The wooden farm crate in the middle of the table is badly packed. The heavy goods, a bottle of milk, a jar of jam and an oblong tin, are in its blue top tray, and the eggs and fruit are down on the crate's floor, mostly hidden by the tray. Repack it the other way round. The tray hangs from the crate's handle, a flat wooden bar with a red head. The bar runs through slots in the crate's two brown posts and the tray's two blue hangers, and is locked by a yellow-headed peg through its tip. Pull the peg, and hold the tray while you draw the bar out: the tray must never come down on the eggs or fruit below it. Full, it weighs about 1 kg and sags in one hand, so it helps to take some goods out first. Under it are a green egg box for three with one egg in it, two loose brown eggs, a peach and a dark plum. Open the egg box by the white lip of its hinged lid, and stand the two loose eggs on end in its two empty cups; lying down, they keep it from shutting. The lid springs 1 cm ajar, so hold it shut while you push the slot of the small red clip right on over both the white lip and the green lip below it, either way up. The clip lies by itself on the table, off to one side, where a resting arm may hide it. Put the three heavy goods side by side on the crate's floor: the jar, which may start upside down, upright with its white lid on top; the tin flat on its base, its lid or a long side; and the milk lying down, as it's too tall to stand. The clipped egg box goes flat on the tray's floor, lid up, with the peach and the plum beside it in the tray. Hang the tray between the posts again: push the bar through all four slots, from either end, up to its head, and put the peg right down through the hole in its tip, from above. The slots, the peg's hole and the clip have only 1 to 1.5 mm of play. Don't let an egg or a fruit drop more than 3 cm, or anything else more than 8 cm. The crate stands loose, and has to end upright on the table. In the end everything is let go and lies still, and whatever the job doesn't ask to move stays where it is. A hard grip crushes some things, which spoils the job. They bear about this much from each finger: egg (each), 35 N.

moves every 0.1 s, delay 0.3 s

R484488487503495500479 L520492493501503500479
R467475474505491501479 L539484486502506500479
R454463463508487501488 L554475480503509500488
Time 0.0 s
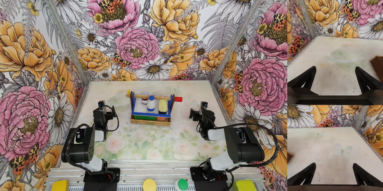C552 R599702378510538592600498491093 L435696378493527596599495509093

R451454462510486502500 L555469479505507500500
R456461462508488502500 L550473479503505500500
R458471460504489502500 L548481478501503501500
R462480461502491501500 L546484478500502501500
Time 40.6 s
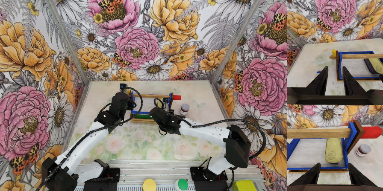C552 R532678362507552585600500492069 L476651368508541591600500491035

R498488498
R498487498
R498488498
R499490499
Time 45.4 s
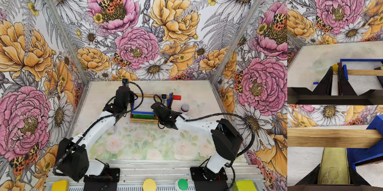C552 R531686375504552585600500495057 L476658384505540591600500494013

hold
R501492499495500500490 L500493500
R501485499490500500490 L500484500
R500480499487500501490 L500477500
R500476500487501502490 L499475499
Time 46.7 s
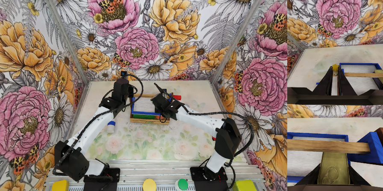C552 R532681372504570571600497497057 L476645384505540592600500494013

R495484509504502504490
R495485510505502504490
R496486509504502503490
R498491506503501502490
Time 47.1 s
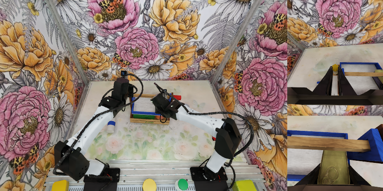C552 R532681372505572570600496497057 L476644384505541591600500494013

R499495505
R500498502
R500498502
R500498502
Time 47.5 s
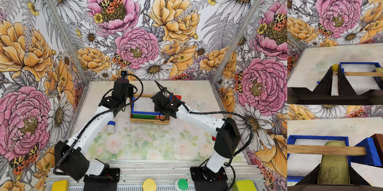C552 R531678373503570571600499496057 L476645384505541591600500494013

R500498502
R500498501
hold
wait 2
R499498489 L489501497495499500490
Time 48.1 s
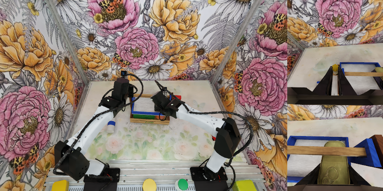C552 R531678374503570572600500496057 L476645384505541591600500494013

R497498478 L479501492489498499490
R498497468 L470509487482497499490
R499498460 L468521483477497499490
R505495456 L469539479472497499490
R510492458 L470551476469497498490
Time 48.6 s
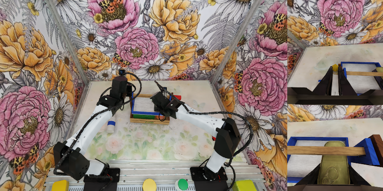C552 R530678373503569573600500495057 L472643383504544590600499496013

R514490460499502498490 L470556475467498497490
R518490460499503497490 L470554474467498497490
R530488464500504496490 L472550475468498496490
R540486467501505495490 L474548474469498496490
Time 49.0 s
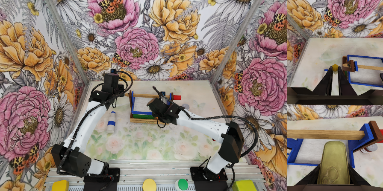C552 R526675362501568573600502497057 L460649380500562578600497503013

R554489474503506495490 L474548472469498495490
R561493479504506494490 L473548471469498495490
R568503484505505494490 L473548470469499495490
R571510489506504493490 L473547469468499495490
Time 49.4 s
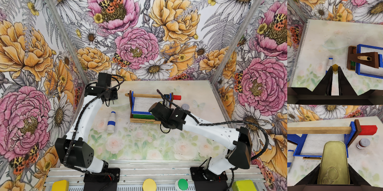C552 R531669354501566575600504495057 L450662376498582558599494511013

R572518496507503493490 L473547468468500495490
R568519502509501494490 L473546467468500494490
R558519511510499495490 L473547465468499494490
R548519517509497496490 L473546464468499494490
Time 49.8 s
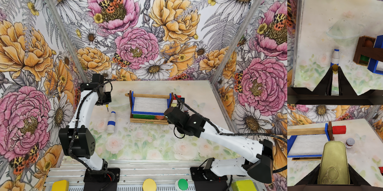C552 R551668349507562579599503489057 L439675371500594534598494518013

R536518524509494498490 L474546462468499493490
R528518527508492499490 L474545461467498493490
R523518530508490500490 L476546460467498493490
R520515533509488501490 L479546460467498493490
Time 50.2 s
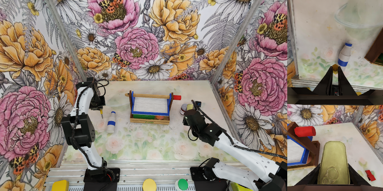C552 R575675352517554583598498481057 L428689367502600508597496525013

R519516537509488501490 L486542463469498493490
R518518540508487501490 L490537466472499494490
R516523544506486502490 L497529470478500496490
R516525546506486503490 L501523472482501496490
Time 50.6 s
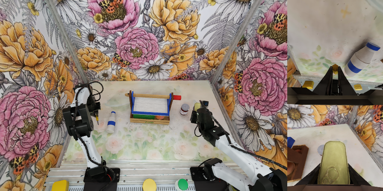C552 R590682361521550584597497478057 L418705362508598484595497531013

R512526545504486503490 L504517473486501497490
R509526542502486503490 L504516475488501497490
R502521537502486504490 L504514475489501497490
R498514536504488504490 L505512474488501497490
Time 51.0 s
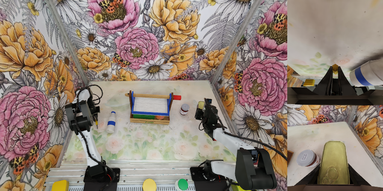C552 R603695372520553582598496478057 L415716360511595472595499532013

R492508528506489503490 L505509473488501497490
R489508520507490503490 L505507473488501497490
R488506513507491502490 L505505472487501497490
R489504511508493502490 L506504472487501497490
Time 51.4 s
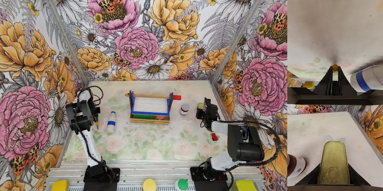C552 R609709380516561578598496482057 L415718360510596472595499532013

R489501507507493502490 L506504472487501497490
R489502503505493503490 L506504472487500496490
R489502500504493503490 L506503474488500496490
R489502499503494503490 L505500479490500497490
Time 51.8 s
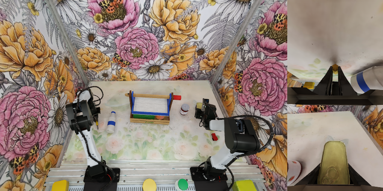C552 R608713384515559580599497484057 L415719360510596472595499532013

R489502498502494503490 L503499485493500498490
R489503497501494503490 L502499491496500499490
R489503497501494503490 L501498495
R489503497501494503490 L500498498
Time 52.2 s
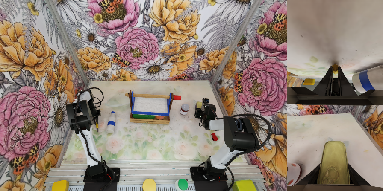C552 R608712385514557581599497485057 L416720356512593466595500532013

R490503497501495502490 L500498500
R493501498501496502490 L500498501
R495500499501497501490 L500498502
R497500500 L500498502
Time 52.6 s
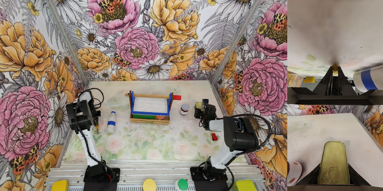C552 R607713384512557582599498487057 L417720353513591462595500532013

L500498502
L500498502
L500498502
L500498501
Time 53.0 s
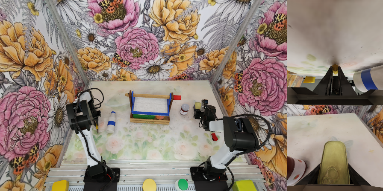C552 R606713384508556583600500490057 L417720353513591462595500532013

L500498502
R501500500500501500520 L500498501501500500514
R501500500500501500520 L500498501501500500512
R501484499500501500515 L500481501501501500510
R500471496497501500500 L501464501
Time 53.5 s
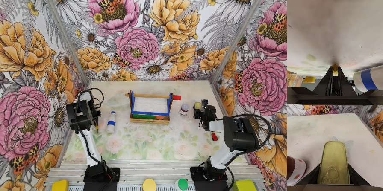C552 R605713384508556583600500491057 L417720353513591462595500532013

R497462493498498494475 L506453501505506497500
R494458493500496488475 L511450501509511494500
R490470488499494482486 L520456497511517491500
R487484484497493479500 L527464497511520488500
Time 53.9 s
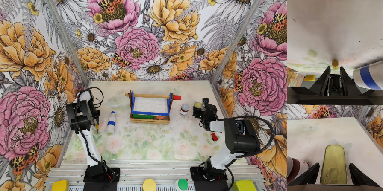C552 R605709385508553584600500491075 L417718353514591460595500532024

R484489481497493476500 L535472498512522487500
R484493477497493475500 L539478497511523486500
R483497476497494474500 L541480498512523485500
R483496477498494474500 L540480500513523485500
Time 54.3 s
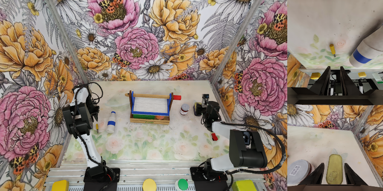C552 R602692384509542590599485497051 L420703353513594470598492517024

R483496478499495474500 L541480501513522485500
R483495480501495473500 L542479502514523485500
R483493482503496473500 L542480502514523485500
R482492483503496473500 L542480501514523485500
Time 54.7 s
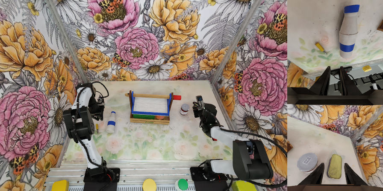C552 R596687379510538592593464504051 L429697352517595475598482496024

R482491484504496473500 L541481501514522485500
R482489485505497473500 L542482500514522485500
R482489486505497473500 L543483500515522485500
R482489487505497473500 L545483501516522484500
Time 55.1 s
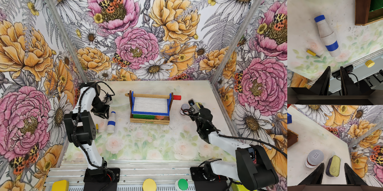C552 R588684374510530595581442510051 L441690351523596483592473471024

R482488488505497473500 L547485503518522484500
R481487488505498473500 L549486506519521484500
R479488489504498473500 L551489508520521484500
R478488490504498473500 L553490512520521484500
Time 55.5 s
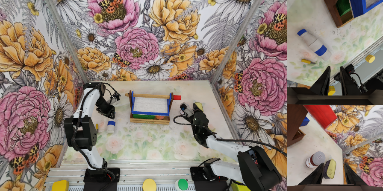C552 R578680371507519598560421511051 L453684349531594488578467447024

R479490492504498472500 L555492514520521483500
R478491494504498472500 L556492517520521483500
R477493498503498473500 L556492518521521482500
R477492501504498475500 L556491519521521482500
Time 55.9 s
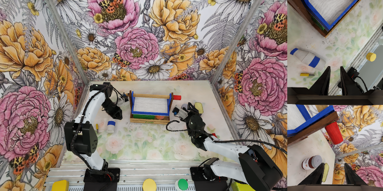C552 R569674368504509599539408507051 L467681348539592493561468427024

R480490504504499479500 L556491520521521481500
R481487507504499482500 L557490520521521481500
R486486506503500488500 L558491522520522482500
R489489505502500491500 L559493523520522483500
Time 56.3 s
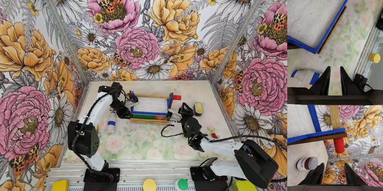C552 R561672366500504600514401504051 L481681350548588496541474413024

R494495504501501494500 L558497527518522484500
R495499503499501496500 L558495531519521485500
R496500503499501497500 L553494533518519487500
R496500502 L548495531516517489500
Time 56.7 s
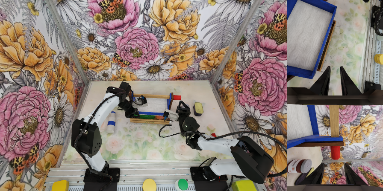C552 R557669367498500600503400500051 L495681351556583496520482404024

R496500502 L538495526513514490500
R496500502 L530495521510511491500
R497501502 L522494515508507491500
R499503502 L518492512506505492500
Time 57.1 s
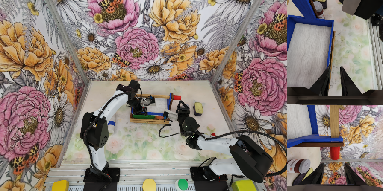C552 R557669368499499600500400499051 L507682358559581495502492400024

R500506501497500498500 L517492509506504492500
R500506500497500498500 L517492509505504492500
R500504500 L516493509505504492500
L516493509505504492500
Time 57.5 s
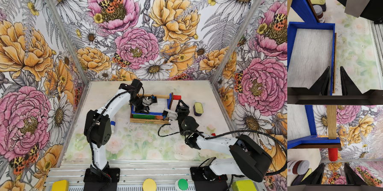C552 R556667368499498600501400498051 L509683360559580495498495400024

L514493509504503493500
R500498500 L510495507503502495500
R500497500 L506496505502501497500
R500497500 L502498502
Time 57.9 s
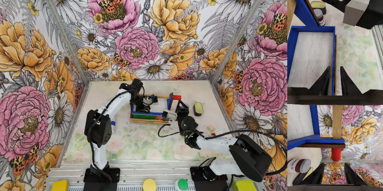C552 R556669368499501600498400501051 L511682361562579495495497400024

R500498500
hold
hold
hold
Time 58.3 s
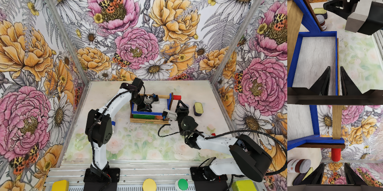C552 R556669368499501600498400501051 L513681363565576496494500400024

hold
R501498508 L499512499
R502498516 L499523499
R501499515 L499524499
R500503516 L499526497
R498504514 L500523499
R497502515 L499524498
